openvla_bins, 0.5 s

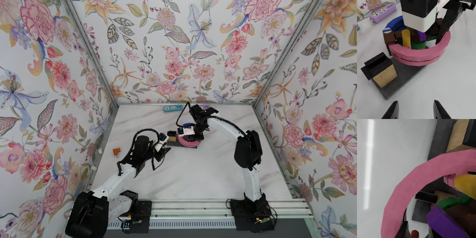R 79 124 910, -33 62 71, -13 -77 62, 22. L -66 156 839, 68 -14 72, 65 59 -49, 36. Camera 892, 0 -63 -77

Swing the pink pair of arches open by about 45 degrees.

128 127 128 126 129 127 77 128 128 128 128 128 128 98
